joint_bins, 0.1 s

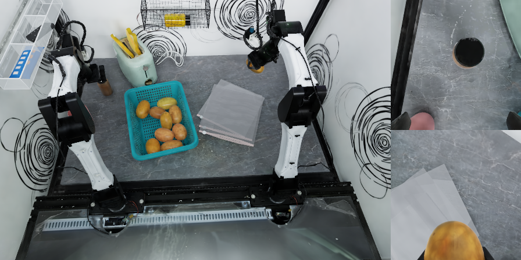R joints 0 124 133 -77 -12 -29, 491 -258 224, 38 20 -90, 53 -85 3, 47. L joints 13 117 109 -57 0 2, 479 422 168, 41 9 -91, 20 -98 0, 91. Camera -198 27 901, 49 -3 -87, -5 -100 1

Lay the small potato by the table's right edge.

124 130 126 131 129 128 51 128 128 128 128 128 128 255
